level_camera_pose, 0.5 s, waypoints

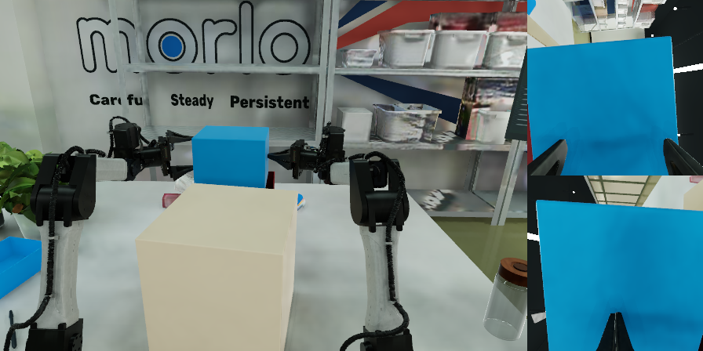R 27 296 994, -95 -2 31, 0 100 7, 0. L -209 294 1005, 94 -2 34, 0 -100 -7, 86. Camera 638, 0 34 94, 100 -1 0
R507574498405498531500600507000 L448573501594498534500400493086

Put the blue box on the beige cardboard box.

R499572497404497528500600509000 L457573498596497528500400491086
